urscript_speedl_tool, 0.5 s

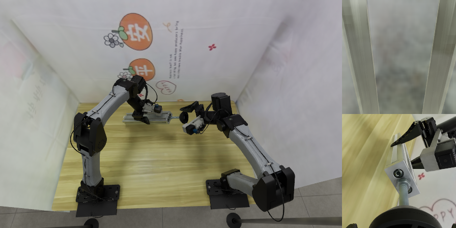R 67 712 406, -83 47 28, -27 -80 54, 83. L -104 809 457, 44 88 -15, -30 -1 -95, 60. Camera 949, 1 86 51, 100 -1 0

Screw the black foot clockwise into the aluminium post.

speedl(in_tool([-0.002, 0.000, 0.000, 0.00, -0.01, -0.02]), a=5) # right
rq_move(23) # right
speedl(in_tool([0.000, 0.000, 0.000, 0.00, 0.00, 0.00]), a=5) # left
rq_move(202) # left
